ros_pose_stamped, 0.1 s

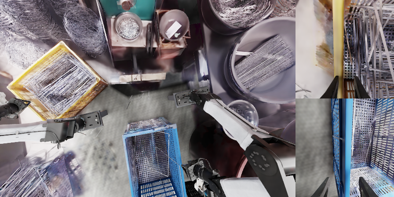R -397 -198 -32, -19 28 -94, 6 96 27, 49. L 181 675 -150, 25 9 -96, 53 -84 7, 27. Camera 55 1 554, -2 -10 -99, -22 -97 10
right_pose: {position: {x: -0.3974, y: -0.1985, z: -0.0319}, orientation: {x: -0.018, y: -0.985, z: -0.140, w: 0.097}}
right_gripper: {position: 0.0491}
left_pose: {position: {x: 0.1814, y: 0.6755, z: -0.1497}, orientation: {x: -0.951, y: -0.279, z: -0.135, w: 0.005}}
left_gripper: {position: 0.0270}

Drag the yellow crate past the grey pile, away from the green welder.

right_pose: {position: {x: -0.3827, y: -0.2041, z: -0.0106}, orientation: {x: -0.026, y: -0.987, z: -0.135, w: 0.086}}
right_gripper: {position: 0.0499}
left_pose: {position: {x: 0.1946, y: 0.6863, z: -0.1745}, orientation: {x: -0.950, y: -0.267, z: -0.159, w: 0.029}}
left_gripper: {position: 0.0276}
